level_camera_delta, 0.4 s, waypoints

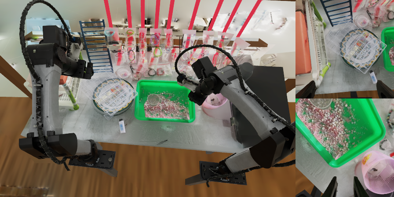R 223 685 389, -11 97 24, 61 -13 79, 27. L -264 569 437, 4 89 46, 99 2 -12, 93. Camera 871, 2 87 48, 100 -2 0

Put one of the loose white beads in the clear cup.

R407553512492442487499
